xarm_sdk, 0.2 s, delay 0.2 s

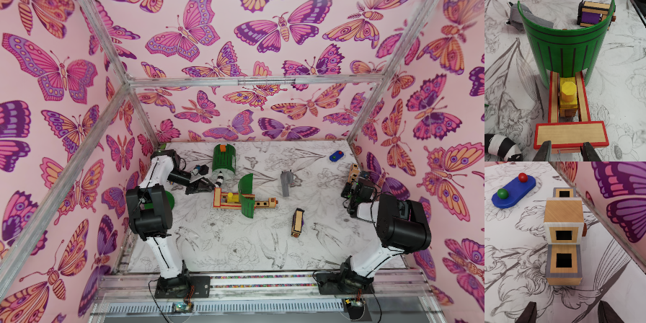R 392 -462 46, 76 -39 -52, -46 -89 0, 48. L 339 210 161, -5 -83 -56, -100 5 1, 26. Camera -105 73 888, 62 0 -78, -2 -100 -1
right.set_servo_cartesian([391.8, -462.4, 45.9, 179.6, -58.8, -26.9])
right.set_gripper_position(436)
left.set_servo_cartesian([339.1, 209.6, 160.9, 179.1, -56.1, -92.4])
left.set_gripper_position(237)

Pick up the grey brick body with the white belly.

right.set_servo_cartesian([413.7, -470.8, 36.8, 179.9, -59.7, -27.1])
right.set_gripper_position(517)
left.set_servo_cartesian([339.0, 209.5, 160.8, 179.0, -56.1, -92.4])
left.set_gripper_position(236)
